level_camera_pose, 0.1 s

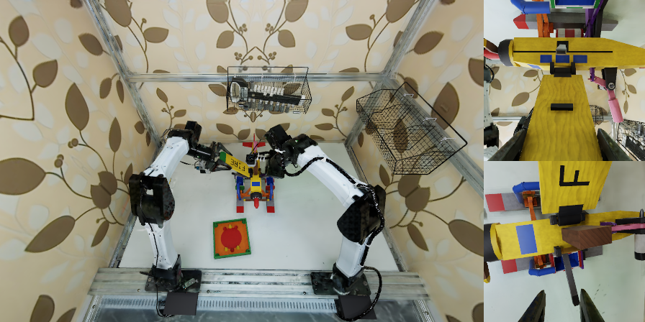R 94 651 488, -26 91 32, 14 -29 95, 30. L -67 628 520, 86 50 0, -1 1 100, 62. Camera 871, -2 77 64, 100 2 0
R524663372474591532514471595030 L483657380586550500499501600062

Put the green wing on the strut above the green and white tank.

L482658380586551501498501600059
